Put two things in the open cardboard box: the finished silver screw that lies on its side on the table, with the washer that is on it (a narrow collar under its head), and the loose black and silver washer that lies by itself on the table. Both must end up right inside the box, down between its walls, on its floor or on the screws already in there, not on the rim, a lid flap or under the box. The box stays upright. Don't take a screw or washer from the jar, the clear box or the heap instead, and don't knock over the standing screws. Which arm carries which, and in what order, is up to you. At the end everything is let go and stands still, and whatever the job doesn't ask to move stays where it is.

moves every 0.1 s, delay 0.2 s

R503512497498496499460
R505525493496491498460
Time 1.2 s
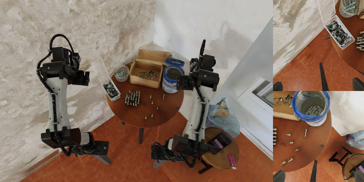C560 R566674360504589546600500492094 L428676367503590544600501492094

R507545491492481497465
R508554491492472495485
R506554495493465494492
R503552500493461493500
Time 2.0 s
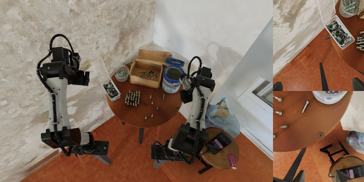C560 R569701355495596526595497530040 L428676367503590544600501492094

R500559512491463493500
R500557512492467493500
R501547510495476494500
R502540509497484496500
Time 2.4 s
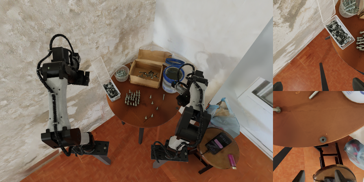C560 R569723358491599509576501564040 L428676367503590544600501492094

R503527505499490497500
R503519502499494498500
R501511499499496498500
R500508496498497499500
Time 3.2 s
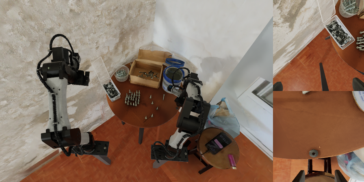C560 R570735363495600508565497576040 L428676367503590544600501492094

R498506493496498500500
R498504495497498500500
R498502496
R498500497
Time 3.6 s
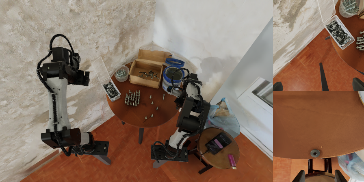C560 R570737362495600506564499577040 L428676367503590544600501492094

R498500497
R499499497
R499499497
R499499498
R499499498
R499499498
hold
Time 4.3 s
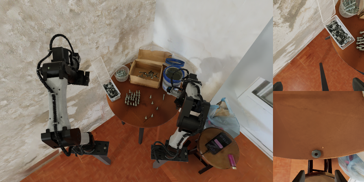C560 R570737361495600505563499577040 L428676367503590544600501492094

hold
hold
hold
hold
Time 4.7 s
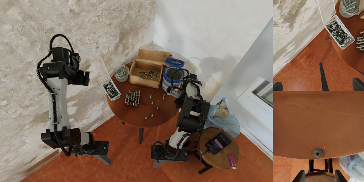C560 R570737361495600504563500577040 L428676367503590544600501492094

R499503499
R497506497
R497512498
R499515502
R502516508504501499500
R503519510505501499500
R504520511504501499500
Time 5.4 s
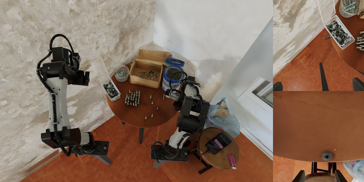C560 R568740357494600500563504578040 L428676367503590544600501492094

R503520511504501499500
R504516512504501499500
R504512511505501499500
R503508511504501499500
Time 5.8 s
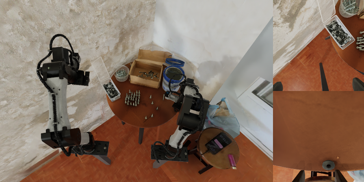C560 R568746357493600500563504578040 L428676367503590544600501492094

R503506509504501499500
R503504509503501499500
R503504508503501499500
R502504508503501499495
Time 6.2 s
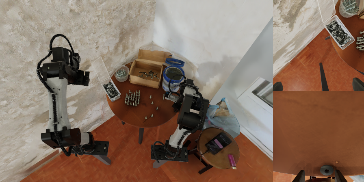C560 R568747358494600501563503578040 L428676367503590544600501492094

R502504508503501500495
R502503506502501500492
R501502504502501500492
R501501503501501500492
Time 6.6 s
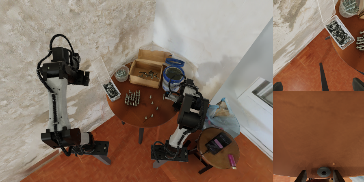C560 R568748359494600503563501578035 L428676367503590544600501492094

R501500501501501500492
R500500500500501500492
R500500499500501500492
R500500498499501501492
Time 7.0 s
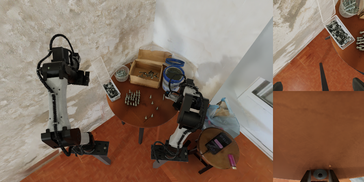C560 R569748360495600504563500578024 L428676367503590544600501492094

R500500498499501501492
R499500499499500501492
R499500499500500501495
R499500499500500500495
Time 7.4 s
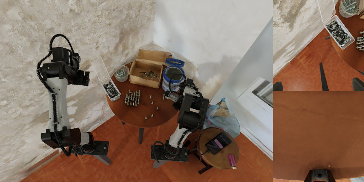C560 R569748360495600504563500578017 L428676367503590544600501492094

R499500499499500500506
hold
hold
hold
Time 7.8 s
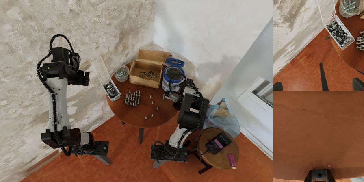C560 R569748360495600504563500578017 L428676367503590544600501492094

R500494499
R500488499
R488474501500504501500
R477461504502508502500
R459448516506514503500
R446441525508520504500
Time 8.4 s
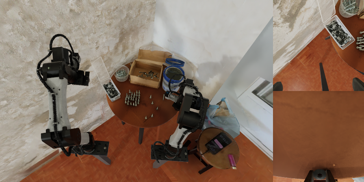C560 R567747359494600501565503576017 L428676367503590544600501492094

R438445533509526506500
R437452536508531508500
R440459543508536508500
R444463550508538509500
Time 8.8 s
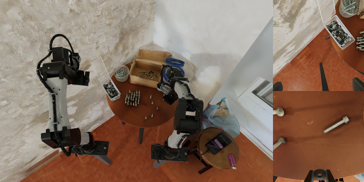C560 R550734367493599509575500567017 L428676367503590544600501492094

R449471559507539509500
R454476563507538509500
R462479570507537508500
R467479574508535507500
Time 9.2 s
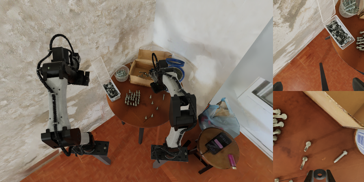C560 R533725381490598518590501544017 L428676367503590544600501492094

R476483570508531505500
R483487562507526504500
R489492548505520502500
R492494540504516501500
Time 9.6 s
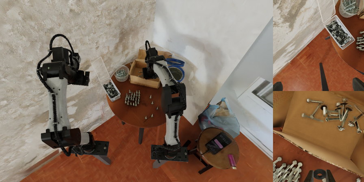C560 R521722403488596526599508514017 L428676367503590544600501492094

R495496527504511499500
R496496518504507499500
R498494510504504498500
R498490510504502498500
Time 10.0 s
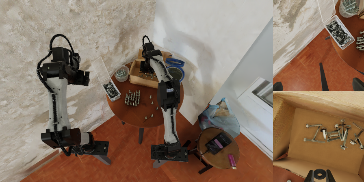C560 R518723416490595529599511496017 L428676367503590544600501492094

R499489510505501498500
R499490510505501498500
R500491509505501498500
R500491509505501498500
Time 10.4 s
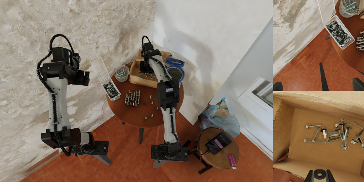C560 R517724417491595528599511494017 L428676367503590544600501492094

R499492508504500499500
R499493507504500499500
R500497505
R500500503
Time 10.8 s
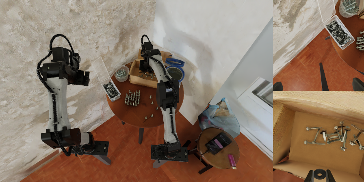C560 R517722418493595531599510493017 L428676367503590544600501492094

R500500502
R499500502
R499500502
R499500502
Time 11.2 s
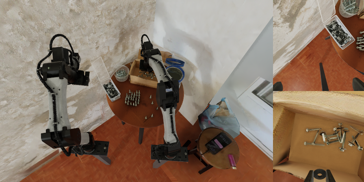C560 R517722418494595532599509493017 L428676367503590544600501492094

hold
hold
hold
hold
R500502499
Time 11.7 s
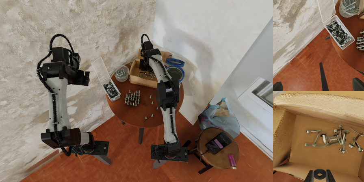C560 R517721419493594533599509493017 L428676367503590544600501492094

R500502498
R501517503498500500500
R502533507
R503546510496500500500
R505554511496500499500
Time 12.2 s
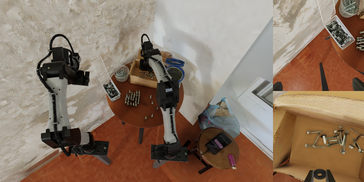C560 R517722420493594533599510493017 L428676367503590544600501492094

R504543511
R503531510499499500500
R503516509
R504509507
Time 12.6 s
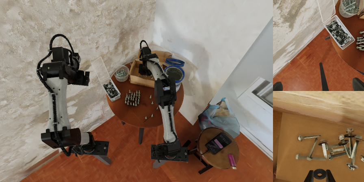C560 R517738422494596529599508493017 L428676367503590544600501492094

R504504505
R505502504
R505502502499500501519
R505503501499500501519
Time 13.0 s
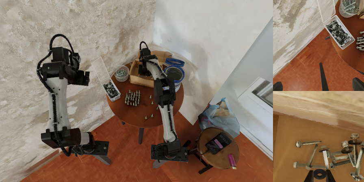C560 R516740423494595530599508493017 L428676367503590544600501492094

R505503501499500501512
R505503501
R505503501
R504502501
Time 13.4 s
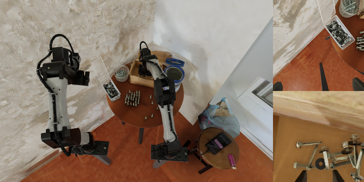C560 R516740423494595530599508493035 L428676367503590544600501492094

hold
hold
R498498500
R498498500
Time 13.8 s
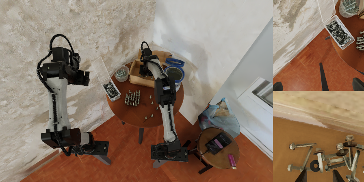C560 R518742424494595529599508493035 L428676367503590544600501492094

R499498500
R499498500
R499498500
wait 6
R499487497
R498475494
R498454488
R498436483
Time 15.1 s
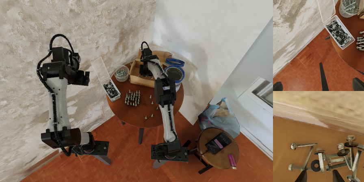C560 R518741424494596529599509493035 L428676367503590544600501492094

R508426468507499500500
R516422454514497500500
R525440436521495499500
R529459439529493499500
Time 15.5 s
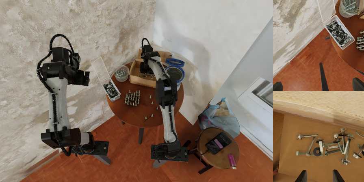C560 R519730418494596529599509493035 L428676367503590544600501492094

R534484446534492499500
R536495455538492499500
R542501466542493499500
R543501471543492500500
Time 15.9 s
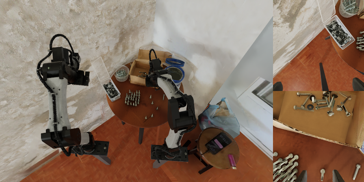C560 R527723389491590543600508503035 L428676367503590544600501492094

R537501483541491500500
R531501492537491499500
R519499504532491499500
R512498509528491499500
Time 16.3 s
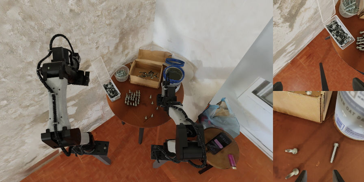C560 R543733372491575565600506508035 L428676367503590544600501492094

R503492514523492499500
R499491514518494499500
R497486512515495499500
R499487508512497499500
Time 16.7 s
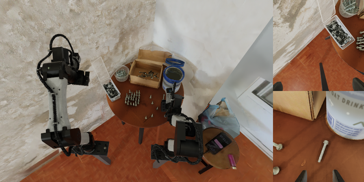C560 R548739371487563576599504514035 L428676367503590544600501492094

R499490503509498499500
R500494500506499500500
R500496498504500500500
R500497497504500500500
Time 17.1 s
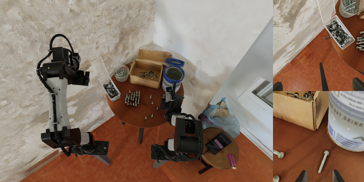C560 R548737374486557581599501517035 L428676367503590544600501492094

R500497498503500500500
R501495500503500500500
R501493502503500500500
R500495501
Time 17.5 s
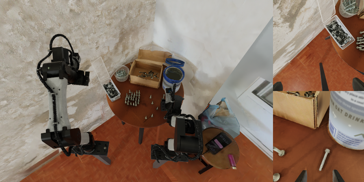C560 R547738373485557581599501517035 L428676367503590544600501492094

R500496500
R499498500
hold
hold
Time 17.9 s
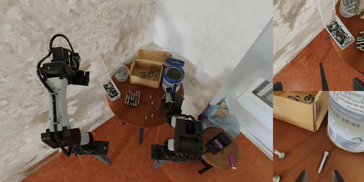C560 R548736374485554583599501517035 L428676367503590544600501492094

hold
R502505499
R504508500
R504514503
R502520506
R499523508
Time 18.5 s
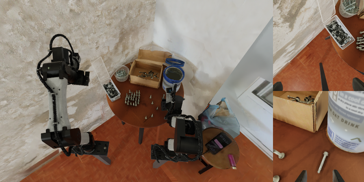C560 R548736373485554583599501517035 L428676367503590544600501492094

R499520511
R498516512
R499512513
R499507512503500500500
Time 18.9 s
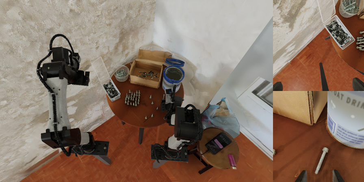C560 R549743375485556581599502517035 L428676367503590544600501492094

R499504512503500500500
R499501510
R499501508
R498501507501500500495
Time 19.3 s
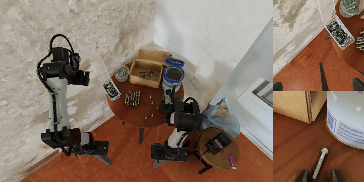C560 R549747376485555582599501517035 L428676367503590544600501492094

R499502507500500500495
R498502506500500500492
R499501506500501500492
R499501503500501500492
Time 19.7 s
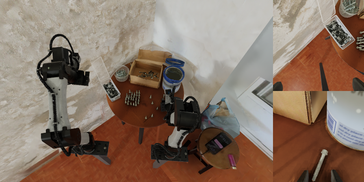C560 R549747377485554583599501517029 L428676367503590544600501492094

R501501502500501500492
R502501501499501500492
R502501500499501500492
R502502500499501500493
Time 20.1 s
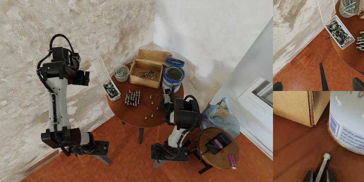C560 R548747378484554583598501518019 L428676367503590544600501492094

R501503498499501500494
R501502498499501500495
R501502499499501500495
R500501499499501501495
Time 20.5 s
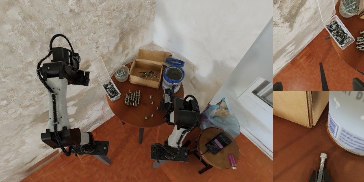C560 R548747379485554583598500518006 L428676367503590544600501492094

hold
R500502499
hold
R500501499499500500506
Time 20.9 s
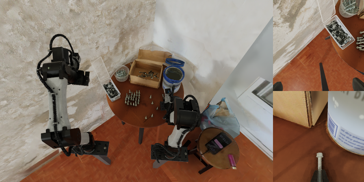C560 R548747379485554583599501517004 L428676367503590544600501492094

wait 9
R500501498
R500501498
hold
R501495496
R501489493
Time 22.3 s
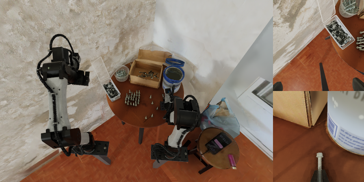C560 R548747379485554583599501517004 L428676367503590544600501492094

R505472489
R510456487
R495443494499500500500
R479441502494499500500
